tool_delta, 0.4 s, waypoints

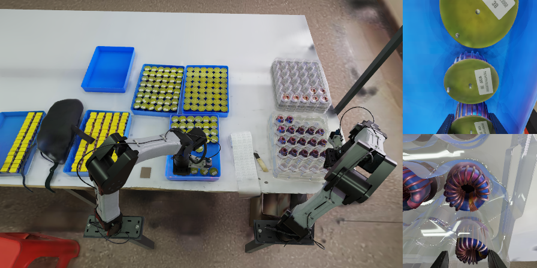R 520 878 367, -2 100 -1, 100 2 -7, 39. L -75 912 363, -3 100 -1, 0 -1 -100, 33. Camera 913, 0 86 51, 100 0 0

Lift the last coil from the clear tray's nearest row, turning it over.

R501502505500500501499 L502497501501500500489
